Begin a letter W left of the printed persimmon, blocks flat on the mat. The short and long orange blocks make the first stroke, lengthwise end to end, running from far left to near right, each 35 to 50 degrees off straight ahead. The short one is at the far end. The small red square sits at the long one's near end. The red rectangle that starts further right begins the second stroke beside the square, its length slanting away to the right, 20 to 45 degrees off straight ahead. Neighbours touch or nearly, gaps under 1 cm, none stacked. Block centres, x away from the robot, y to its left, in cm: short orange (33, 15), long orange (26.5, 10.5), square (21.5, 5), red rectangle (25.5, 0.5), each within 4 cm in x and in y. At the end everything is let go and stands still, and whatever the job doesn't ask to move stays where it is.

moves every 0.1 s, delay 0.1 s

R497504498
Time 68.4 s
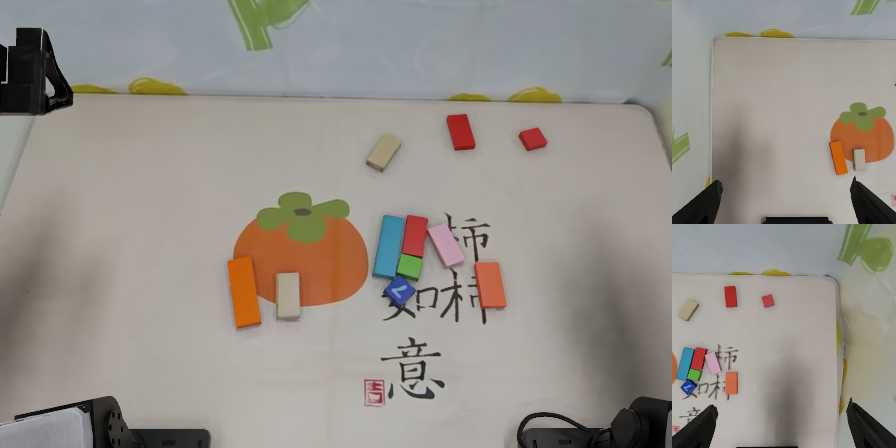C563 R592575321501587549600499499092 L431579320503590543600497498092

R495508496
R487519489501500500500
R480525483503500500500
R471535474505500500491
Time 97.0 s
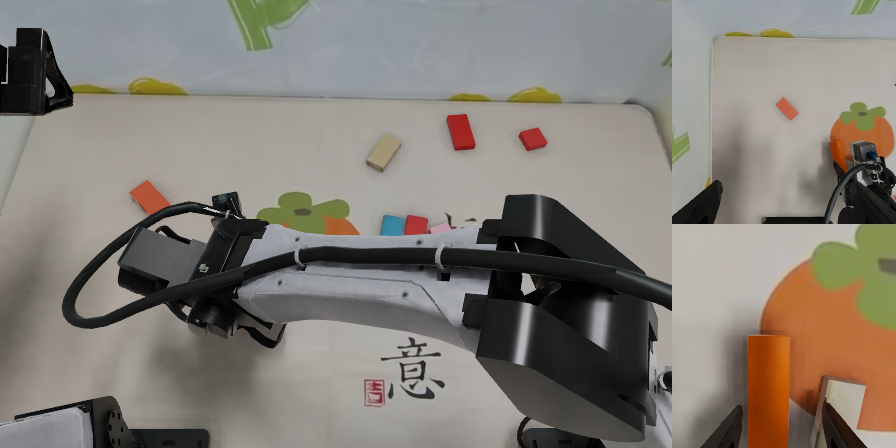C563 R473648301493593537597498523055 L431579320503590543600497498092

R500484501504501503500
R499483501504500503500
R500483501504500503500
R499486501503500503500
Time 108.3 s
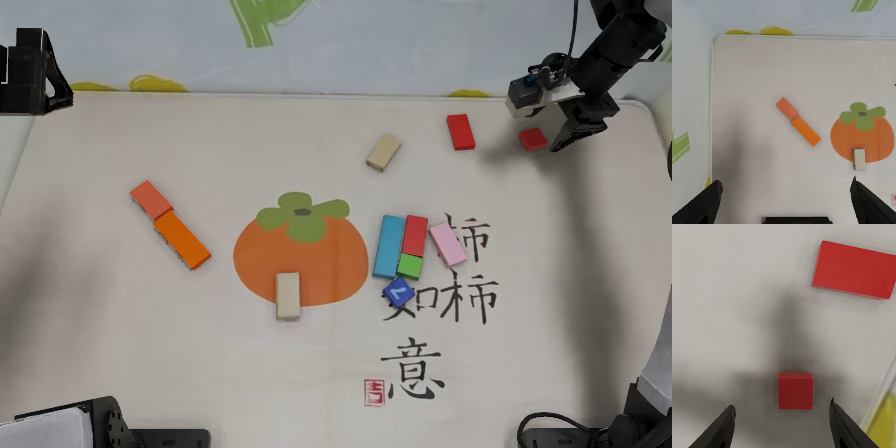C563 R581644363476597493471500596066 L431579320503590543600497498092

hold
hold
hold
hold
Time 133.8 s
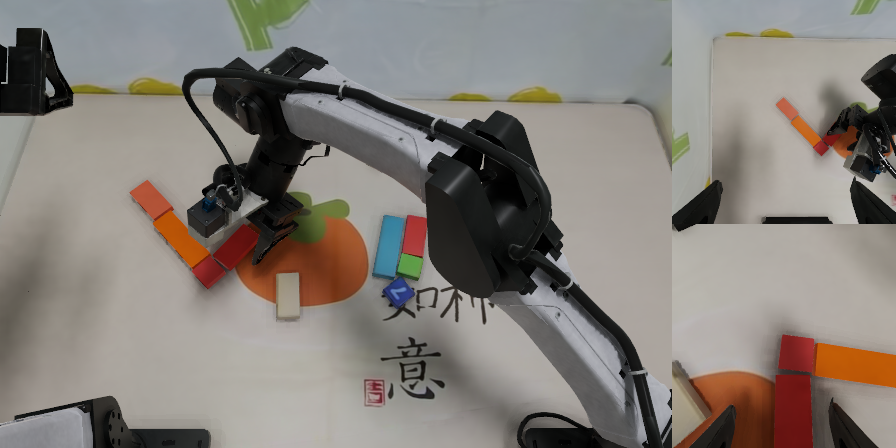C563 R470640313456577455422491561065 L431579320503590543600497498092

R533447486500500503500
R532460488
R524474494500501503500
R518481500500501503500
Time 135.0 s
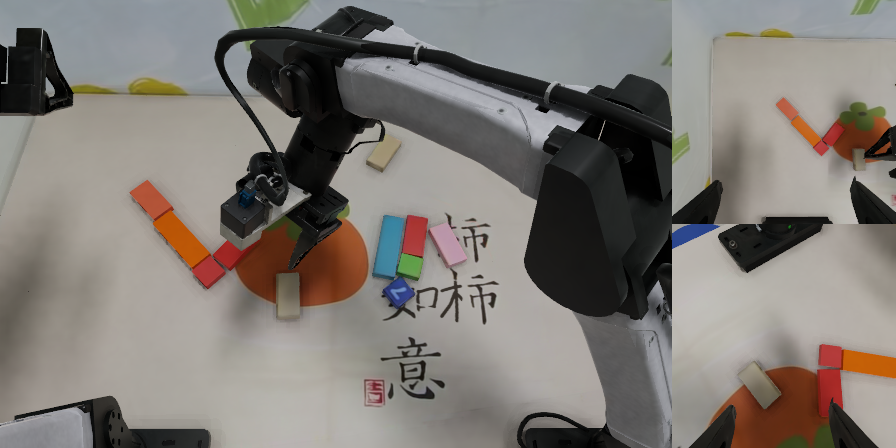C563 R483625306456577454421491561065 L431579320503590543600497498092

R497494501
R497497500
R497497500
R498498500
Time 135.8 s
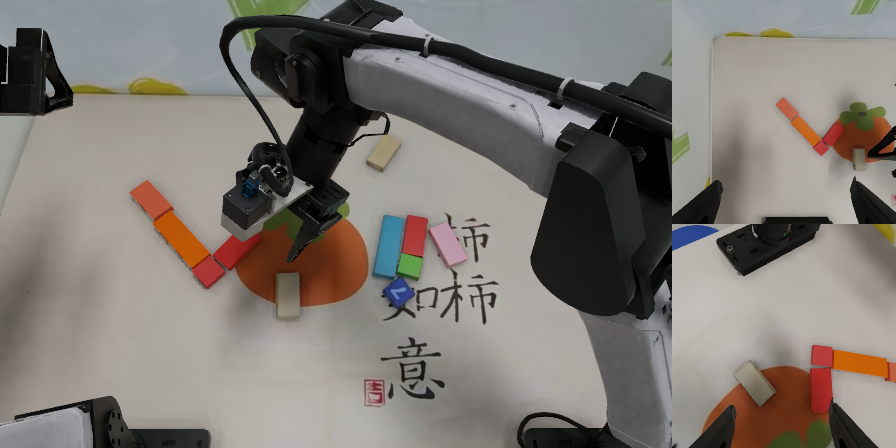C563 R482623307454576455421489561065 L431579320503590543600497498092

R501502499
R501502499
R501502499
R501502500
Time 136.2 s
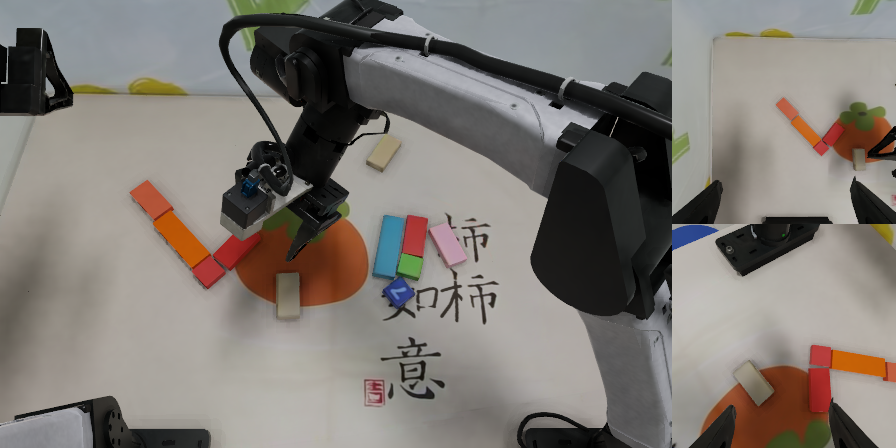C563 R482623307454576455421488561065 L431579320503590543600497498092

R501502500
R501502499
R501502499
R501502499
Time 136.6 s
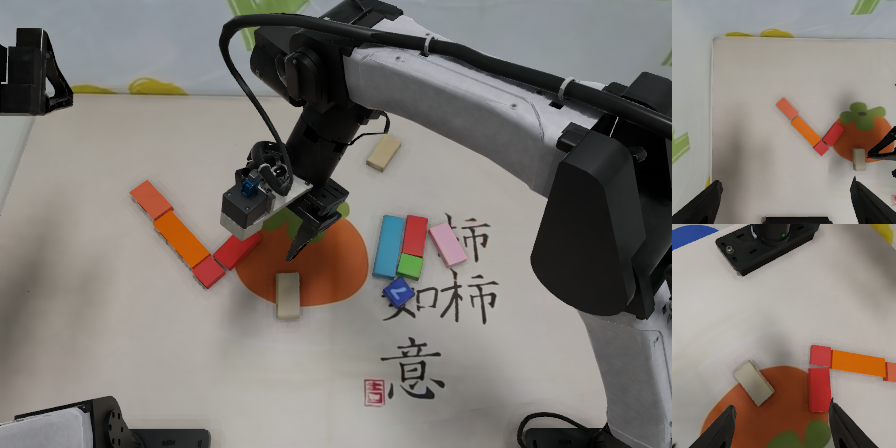C563 R482623307454576455421488561065 L431579320503590543600497498092

R501502500
R501502500
R501502500
R501502499
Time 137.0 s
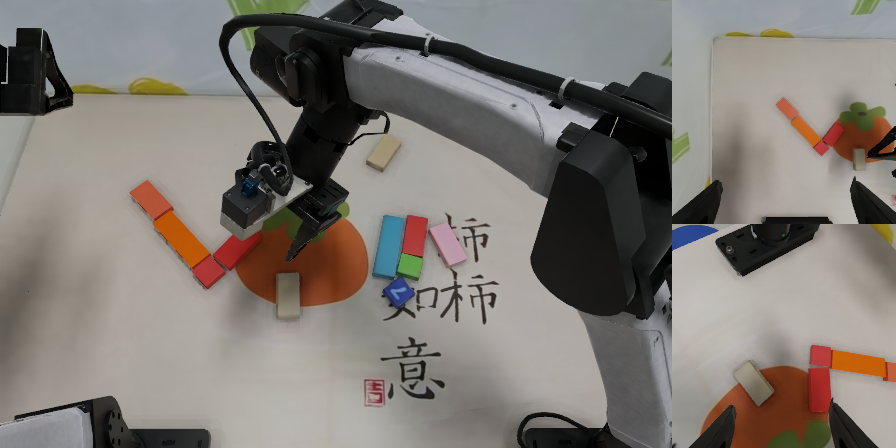C563 R482623307454576455421488561065 L431579320503590543600497498092

R501502499
R501502499
R501502499
done
